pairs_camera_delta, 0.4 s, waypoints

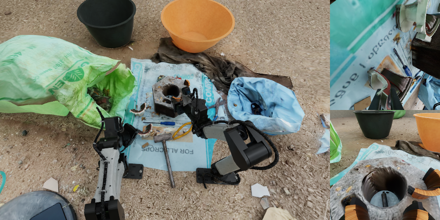R 69 -70 912, -47 -63 62, 88 -40 26, 69. L -145 111 892, 42 -10 90, 48 -82 -31, 13. Camera 894, 2 -50 -87

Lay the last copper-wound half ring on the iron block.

R: position x=+1 y=+9 z=+8 rotation rx=-1.1 ry=+0.3 rz=-0.7 grip=-6 | L: position x=+1 y=+2 z=+1 rotation rx=-0.2 ry=+0.1 rz=+0.4 grip=-13
